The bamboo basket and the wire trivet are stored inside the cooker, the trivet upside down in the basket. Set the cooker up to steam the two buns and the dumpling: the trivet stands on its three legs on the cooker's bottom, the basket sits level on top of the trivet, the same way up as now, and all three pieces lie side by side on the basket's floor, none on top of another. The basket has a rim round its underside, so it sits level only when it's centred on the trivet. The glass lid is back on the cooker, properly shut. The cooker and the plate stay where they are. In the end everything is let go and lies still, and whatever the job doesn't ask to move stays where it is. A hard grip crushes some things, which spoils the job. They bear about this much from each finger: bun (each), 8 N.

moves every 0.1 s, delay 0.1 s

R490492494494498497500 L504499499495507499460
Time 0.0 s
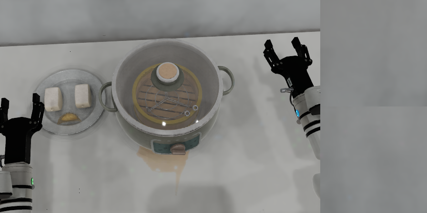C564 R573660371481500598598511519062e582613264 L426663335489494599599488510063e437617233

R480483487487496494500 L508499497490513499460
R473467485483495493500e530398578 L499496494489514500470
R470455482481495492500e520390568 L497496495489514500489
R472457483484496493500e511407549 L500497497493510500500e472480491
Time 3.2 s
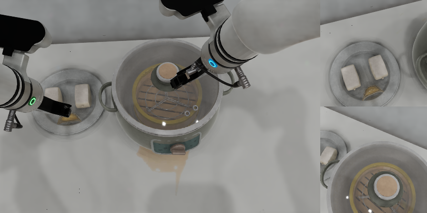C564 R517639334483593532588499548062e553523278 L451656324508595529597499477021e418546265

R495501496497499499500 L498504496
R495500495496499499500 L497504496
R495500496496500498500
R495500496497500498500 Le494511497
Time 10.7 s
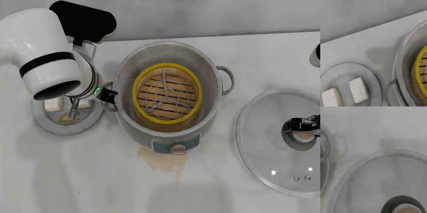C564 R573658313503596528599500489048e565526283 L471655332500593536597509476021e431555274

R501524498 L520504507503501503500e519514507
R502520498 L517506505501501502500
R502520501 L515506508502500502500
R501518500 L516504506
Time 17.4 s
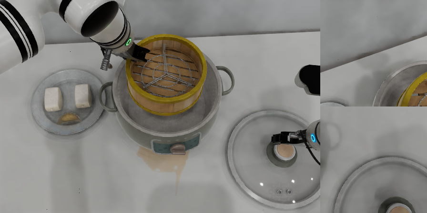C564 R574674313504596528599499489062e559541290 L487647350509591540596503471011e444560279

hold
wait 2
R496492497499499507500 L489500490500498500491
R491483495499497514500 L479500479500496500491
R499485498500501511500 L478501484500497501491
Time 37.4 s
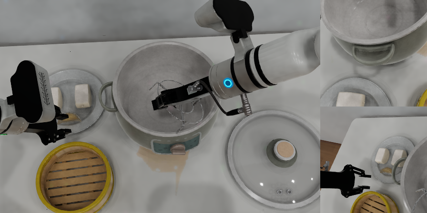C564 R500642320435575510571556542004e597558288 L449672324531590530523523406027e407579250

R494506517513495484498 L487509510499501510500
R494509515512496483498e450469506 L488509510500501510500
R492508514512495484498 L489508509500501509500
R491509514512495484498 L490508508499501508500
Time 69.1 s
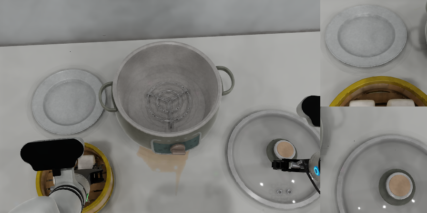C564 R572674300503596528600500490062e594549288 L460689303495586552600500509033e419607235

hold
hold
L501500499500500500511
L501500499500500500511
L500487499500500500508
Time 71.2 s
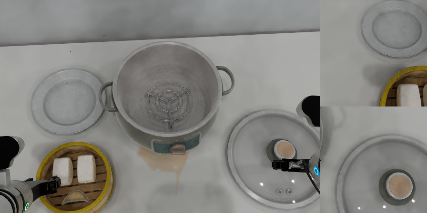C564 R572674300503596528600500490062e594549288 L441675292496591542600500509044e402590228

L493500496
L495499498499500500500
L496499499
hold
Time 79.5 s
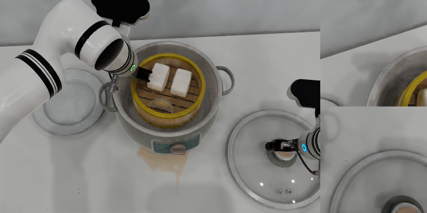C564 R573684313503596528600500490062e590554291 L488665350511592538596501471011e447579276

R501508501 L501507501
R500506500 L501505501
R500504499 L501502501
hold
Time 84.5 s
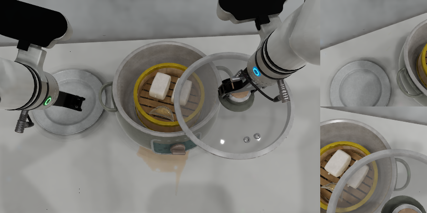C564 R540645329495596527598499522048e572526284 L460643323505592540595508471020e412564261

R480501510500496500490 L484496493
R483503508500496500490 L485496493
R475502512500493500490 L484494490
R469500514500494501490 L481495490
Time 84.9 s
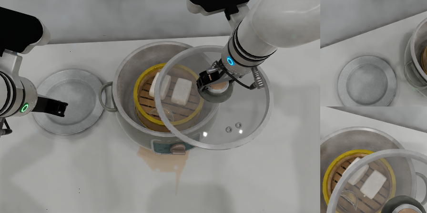C564 R528645335492596526594499533048e567532287 L452640319505591540595508471020e406561254

R472501513500494500490 L480495489
R473503512499493500490 L481494489
R479502509500496501490 L485496492
R483502507500497500490 L488497493
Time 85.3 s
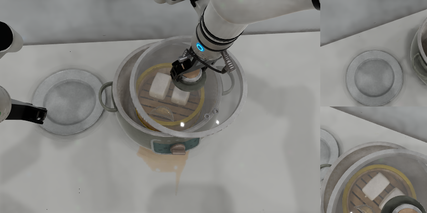C564 R516644340488596526591500542048e561539289 L445638315505592540596508471020e402558247

R484501507500496500490 L489497493
R482500508500497501490 L489497494
R487504506499497500490 L492498496e497491491
R490506505 L495498497e498492493
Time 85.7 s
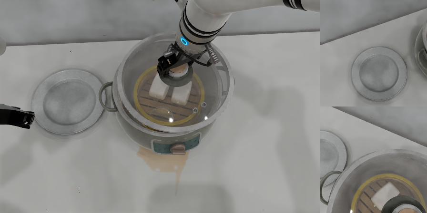C564 R510645343488596525588499547048e557543290 L441637313505592540596508472020e400556243

R490505504500499501490 L496498497
R493504502 L498499498
R495505502
R497506502
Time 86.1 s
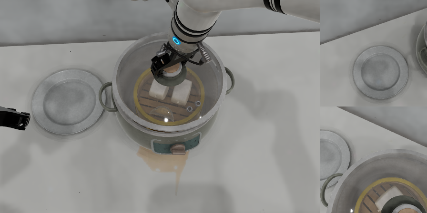C564 R507647344487596524587500549048e554547290 L439637312504592540596508472020e399554242

R498507501500499500490
R497507501
R498505502
R498502502
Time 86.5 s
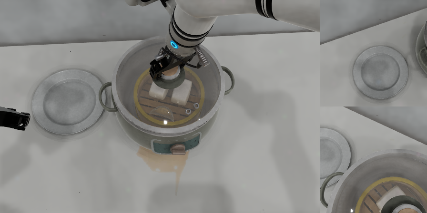C564 R507649344487596524587499550048e553549290 L440637312504592540596508472020e399554242

R499500502
R499499502
R499499502
R499499502
R500499502
hold
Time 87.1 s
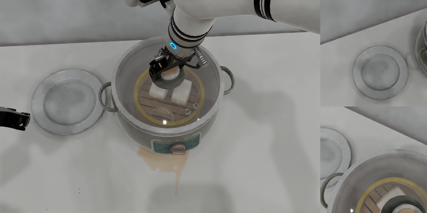C564 R506650344487596524587499550048e553550290 L440637312504592540596508472020e399554242

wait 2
R500503500
R500506500
R500508499
R500509498
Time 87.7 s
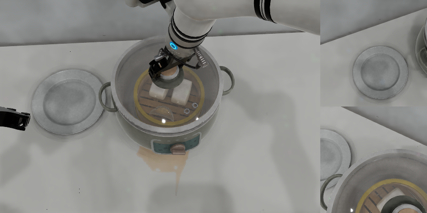C564 R506650345486596524587500550048e553550290 L440637312504592540596508472020e399554242

R500507499
R501504499
hold
hold
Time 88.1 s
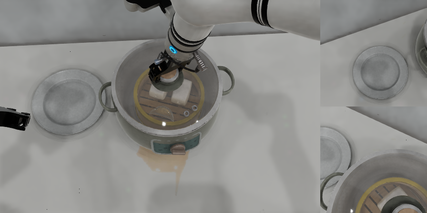C564 R506652344486596524587500550048e552552290 L440637312504592540596508472020e399554242

hold
R501501500499500500516
R501500500500500500516
R502487496500500500513
R504475491
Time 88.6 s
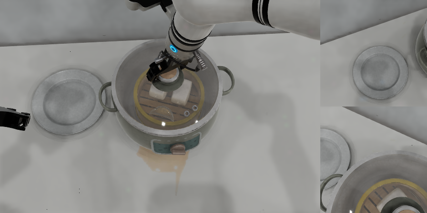C564 R506652344486596524587500549061e553550290 L440637312504592540596508472020e399554242

R515462489
R526458483
R535457482
R538459483
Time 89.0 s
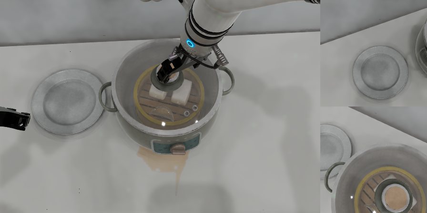C564 R514639337487596523587500550062e562537288 L440637312504592540596508472020e399554242

R536465484
R532469486
R518481493
R506492499
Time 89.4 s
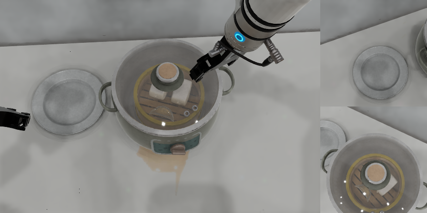C564 R525628331486596524586500550062e575525283 L440637312504592540596508472020e399554242

hold
hold
hold
hold
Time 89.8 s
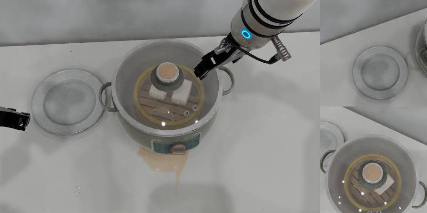C564 R527626331486596524587500550062e576523282 L440637312504592540596508472020e399554242

hold
hold
hold
hold
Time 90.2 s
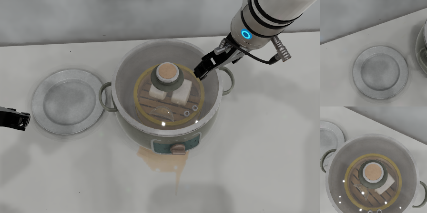C564 R527626331486596524587500550062e576523282 L440637312504592540596508472020e399554242

hold
hold
hold
hold
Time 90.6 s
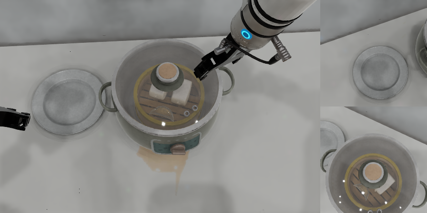C564 R527626331486596524587500550062e576523282 L440637312504592540596508472020e399554242

done
